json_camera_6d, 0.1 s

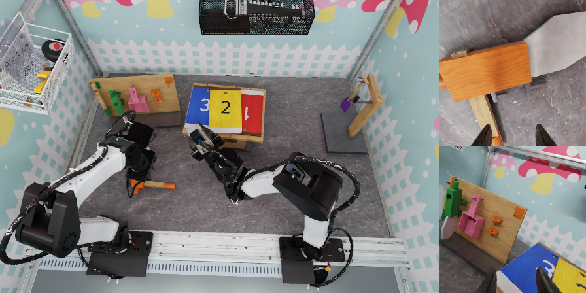R -78 -58 846, -53 -77 34, 81 -59 -6, 37. L -249 82 931, 2 30 95, 28 -92 28, 39. Camera 922, 0 -48 -87
{"right": {"position": [-0.078, -0.058, 0.846], "rotation": [-0.246, -0.247, -0.937, 0.809, -0.586, -0.058], "gripper": 0.037}, "left": {"position": [-0.249, 0.082, 0.931], "rotation": [-0.959, -0.263, 0.102, 0.282, -0.917, 0.283], "gripper": 0.039}}

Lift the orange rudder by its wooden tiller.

{"right": {"position": [-0.078, -0.058, 0.846], "rotation": [-0.246, -0.247, -0.937, 0.808, -0.586, -0.057], "gripper": 0.037}, "left": {"position": [-0.246, 0.101, 0.924], "rotation": [-0.982, -0.170, 0.085, 0.190, -0.894, 0.405], "gripper": 0.041}}
